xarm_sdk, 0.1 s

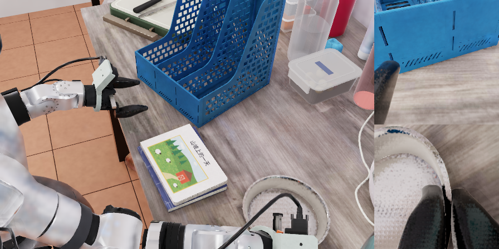R 402 -317 32, 75 -15 -65, -53 -72 -45, 7. L 334 161 68, 94 -20 -27, -22 -97 -5, 78. Camera 68 -498 706, 36 59 -72, 86 -52 0
right.set_servo_cartesian([402.3, -316.8, 31.7, -145.3, -38.1, -59.2])
right.set_gripper_position(72)
left.set_servo_cartesian([333.8, 161.1, 68.3, -169.3, -74.3, -23.2])
left.set_gripper_position(850)

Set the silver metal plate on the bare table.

right.set_servo_cartesian([404.5, -320.5, 27.7, -144.9, -39.3, -59.4])
right.set_gripper_position(0)
left.set_servo_cartesian([333.8, 161.1, 68.2, -169.3, -74.3, -23.2])
